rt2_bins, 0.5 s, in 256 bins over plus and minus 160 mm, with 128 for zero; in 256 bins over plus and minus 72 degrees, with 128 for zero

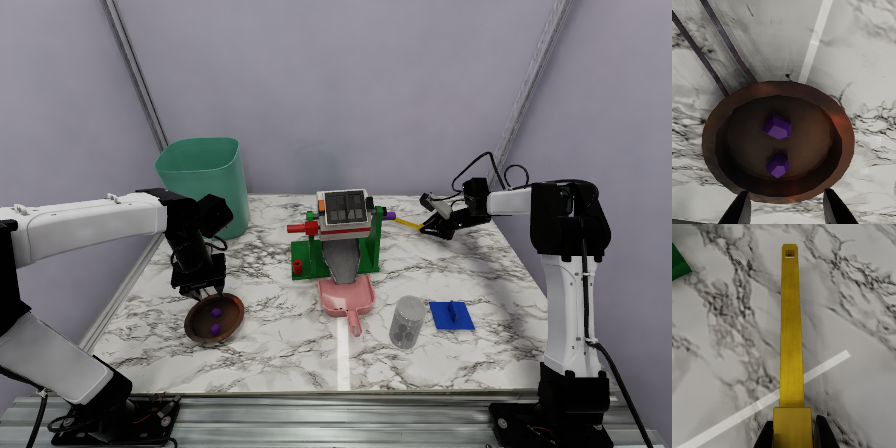R 534 -286 34, 39 66 -64, 87 -49 1, 20. L 229 286 90, 1 -1 -100, 28 -96 1, 40. Camera -176 7 636, 77 -1 -64, 0 -100 1

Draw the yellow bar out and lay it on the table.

0 127 128 125 127 128 128 255 127 131 123 129 130 132 146
